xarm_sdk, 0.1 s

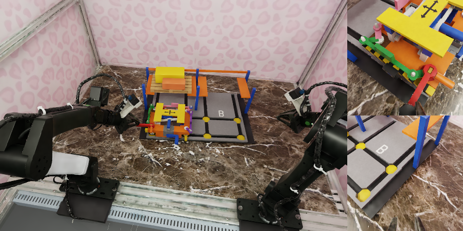R 329 -363 140, 56 59 -58, 72 -69 0, 19. L 257 200 94, 49 -59 -64, -77 -64 0, 17. Camera -278 -32 746, 67 10 -74, 15 -99 0
right.set_servo_cartesian([329.3, -362.7, 139.7, -179.7, -54.6, 45.9])
right.set_gripper_position(164)
left.set_servo_cartesian([257.4, 200.1, 94.4, -179.8, -50.1, -50.6])
left.set_gripper_position(149)

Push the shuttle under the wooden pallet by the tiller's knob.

right.set_servo_cartesian([329.3, -362.6, 139.7, -179.7, -54.7, 45.9])
right.set_gripper_position(171)
left.set_servo_cartesian([257.1, 200.7, 93.7, -180.1, -49.6, -50.2])
left.set_gripper_position(106)
